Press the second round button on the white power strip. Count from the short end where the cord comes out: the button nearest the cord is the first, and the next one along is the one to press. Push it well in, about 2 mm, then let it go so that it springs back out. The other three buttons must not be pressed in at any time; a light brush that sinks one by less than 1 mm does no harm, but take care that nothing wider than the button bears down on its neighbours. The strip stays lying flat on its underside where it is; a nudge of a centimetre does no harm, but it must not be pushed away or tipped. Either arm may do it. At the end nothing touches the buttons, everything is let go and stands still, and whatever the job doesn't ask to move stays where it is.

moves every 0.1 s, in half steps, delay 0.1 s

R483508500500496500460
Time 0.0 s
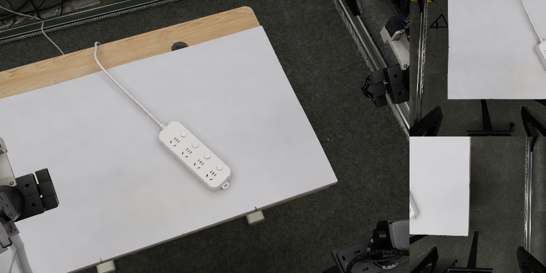C566 R592690361484589543594501533093 L425691306486589544594498533093

R464516499498494499460
R441526497499488497460
R428530499499488497460
R428530503501490498460
R430530506503492499475
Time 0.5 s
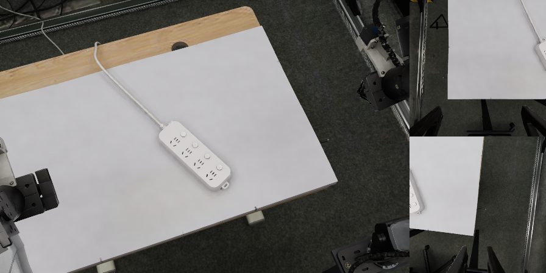C566 R583694359481590539591501541025 L425691306486589544594498533093

R428534509503492499492
R428534509501492498500
R427536511501490498500
R426536510501490498500
R428536509503490499500
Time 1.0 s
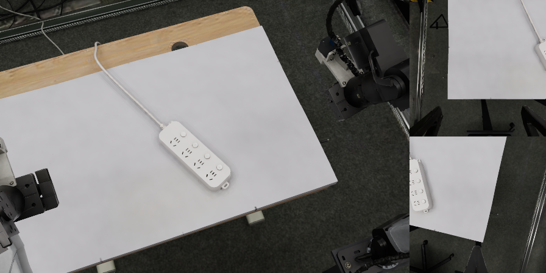C566 R567702358478591534585500553000 L425691306486589544594498533093

R424538508503490499500
R424540508503490499500
R424538508501490498500
R424540508500488500500
R423542507500488500500
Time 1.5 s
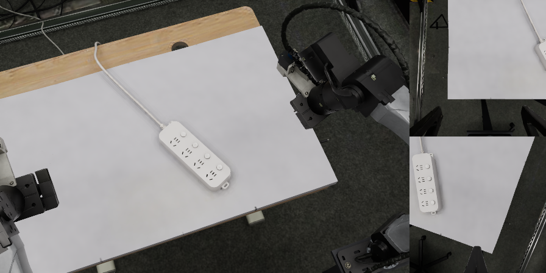C566 R551710357476592530578500562000 L425691306486589544594498533093

R425538506502488501500
R421542505503488499500
R421544505501488498500
R423542505501488498500
R423540507502488501500
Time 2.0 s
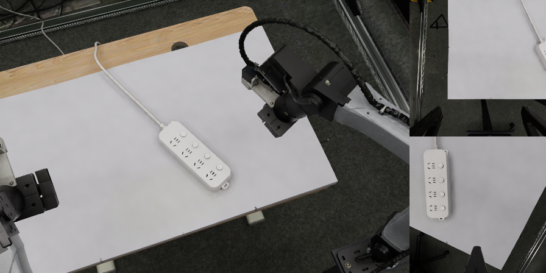C566 R538718356475593526571500570000 L425691306486589544594498533093

R419532510503488503500
R417526511505488504500
R415530511505486504500
R414534508503486503500
R421536506503486503500
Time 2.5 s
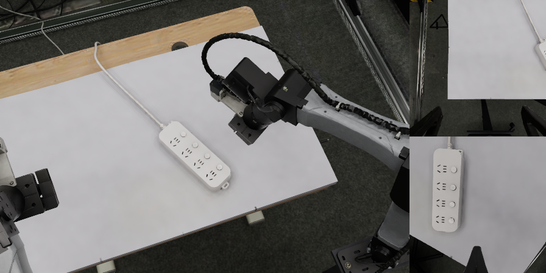C566 R523730356476595521564499577000 L425691306486589544594498533093

R418538508503486503500
R421540506502486505500
R423538507502486505500
R443526504502490505500
R449520504503492503500
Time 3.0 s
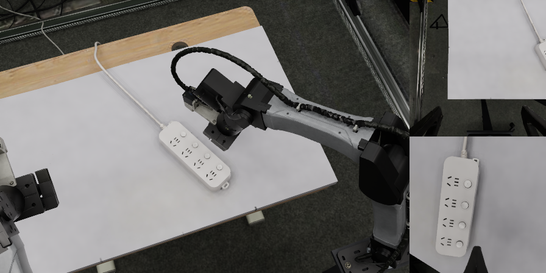C566 R510740357475595519558499581000 L425691306486589544594498533093

R456516505503492503500
R455518506502492505500
R462522505501492503500
R467518503501494503500
R469512503501494503500
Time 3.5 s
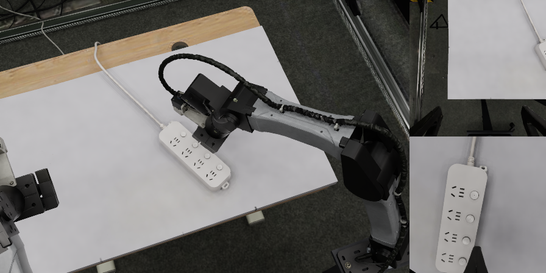C566 R504744357475595518556499583000 L425691306486589544594498533093

R470510501501494503500
R471510502501494503500
R472512500501494503500
R475512499501494503500
R477506498501494503500
